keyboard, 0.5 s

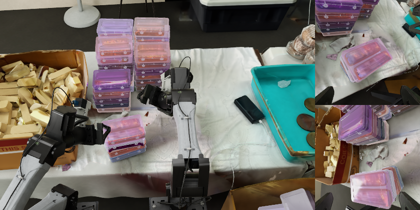R -23 862 727, -59 64 49, 76 65 7, 92. L -202 869 609, 45 60 66, 89 -34 -29, 92. Camera 1138, 0 77 64, 100 -1 0

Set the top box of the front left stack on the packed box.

esc
